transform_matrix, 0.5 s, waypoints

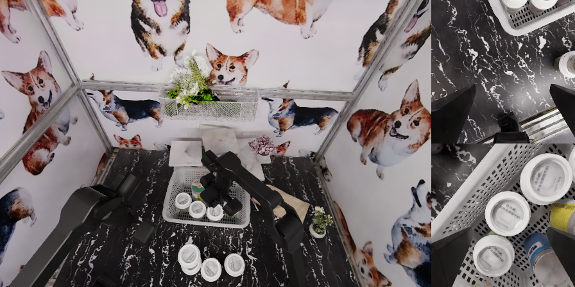R 302 -34 135, -10 11 -99, 77 63 -1, 83. L 168 225 243, 22 -10 -97, -47 -88 -1, 82. Camera -91 -11 893, 69 -1 -72, 1 -100 3
right matrix: -0.627 0.773 -0.095 0.302 0.766 0.634 0.106 -0.034 0.143 -0.006 -0.990 0.135; gripper: 0.083
left matrix: 0.856 -0.467 0.221 0.168 -0.456 -0.884 -0.104 0.225 0.244 -0.011 -0.970 0.243; gripper: 0.082

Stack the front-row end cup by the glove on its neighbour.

right matrix: -0.112 0.992 -0.063 0.195 0.992 0.115 0.046 -0.047 0.052 -0.057 -0.997 0.134
left matrix: 0.856 -0.468 0.221 0.168 -0.457 -0.884 -0.103 0.226 0.243 -0.012 -0.970 0.243
